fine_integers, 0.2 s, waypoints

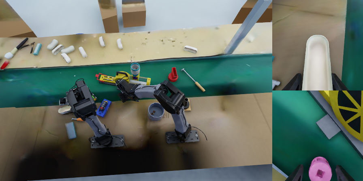R 313 120 10, 42 31 -86, 59 -81 0, 55. L 224 482 26, -20 78 -60, 97 25 -1, 48. Camera -193 49 982, 48 -1 -88, -6 -100 -2
31335,12039,1006,-27324,-8932,-7625,5479,22436,48168,2592,-14158,-18220,-7035,4786

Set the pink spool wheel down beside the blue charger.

31368,12075,24,-27379,-8948,-7443,5514,22441,48170,2595,-14157,-18221,-7037,4826
